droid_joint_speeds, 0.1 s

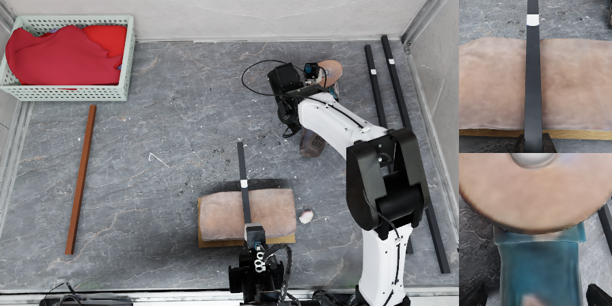R joints 19 128 92 -38 42 25, 483 -260 43, 40 -58 -71, -33 -82 48, 85. L joints -89 118 84 -62 -52 -97, 136 -60 94, 79 6 -61, 7 -100 -1, 14. Camera 71 -14 781, 37 -1 -93, -2 -100 0

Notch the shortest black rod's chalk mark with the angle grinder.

[0.00, 0.01, 0.01, 0.00, 0.00, 0.00, 0.09, 0.00, 0.00, 0.00, 0.00, 0.00, 0.00, 1.00]
